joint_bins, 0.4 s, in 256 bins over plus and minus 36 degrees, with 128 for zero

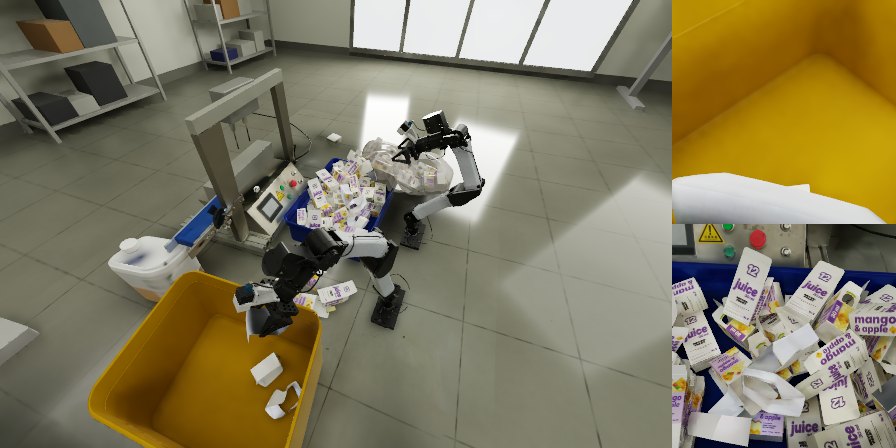R joints -9 51 107 -89 -6 -10, 143 -224 440, 85 -2 -53, 2 -100 7, 95. L joints 59 109 141 -72 1 0, 248 620 400, 41 65 -64, 85 -53 -1, 68. Camera -44 810 1017, 30 -65 -70, -91 -42 0

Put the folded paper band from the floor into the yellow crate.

128 128 128 128 128 128 255 128 128 127 128 128 128 176
